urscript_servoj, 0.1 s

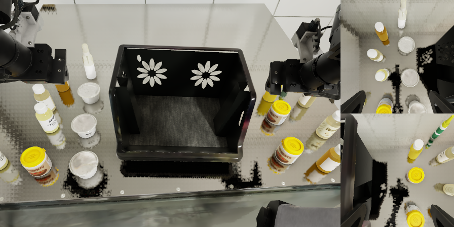R joints -26 69 61 -49 -9 -15, 290 -338 188, 54 -8 -84, -15 -99 0, 90. L joints -4 76 71 -50 2 1, 342 205 208, 55 -6 -84, -10 -100 1, 92. Camera -74 3 556, 63 -12 -76, -12 -99 5
servoj([-0.4535, 1.2111, 1.0702, -0.8607, -0.1515, -0.2628]) # right
rq_move(6) # right
servoj([-0.0701, 1.3279, 1.2325, -0.8780, 0.0359, 0.0139]) # left
rq_move(0) # left

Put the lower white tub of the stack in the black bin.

servoj([-0.5183, 1.1982, 0.9032, -0.5406, -0.2107, -0.2679]) # right
rq_move(17) # right
servoj([-0.1323, 1.3416, 1.1047, -0.5609, -0.0288, -0.0521]) # left
